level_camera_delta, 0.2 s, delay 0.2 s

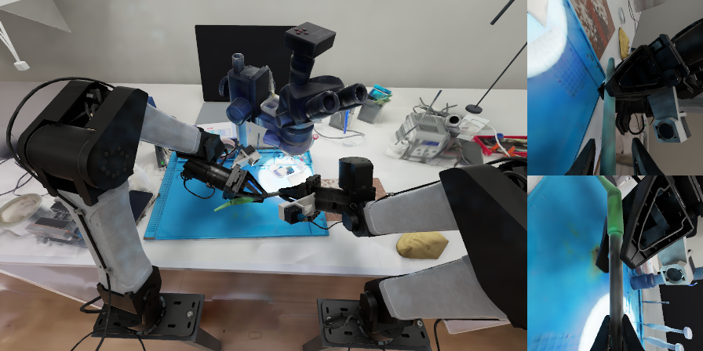R 51 462 346, -83 36 44, -8 -84 54, 11. L -7 452 327, 90 33 -28, 23 -92 -33, 35. Camera 546, 0 75 66, 100 0 0

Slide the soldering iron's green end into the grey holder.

R498500494502497501489 L477492505500501502501
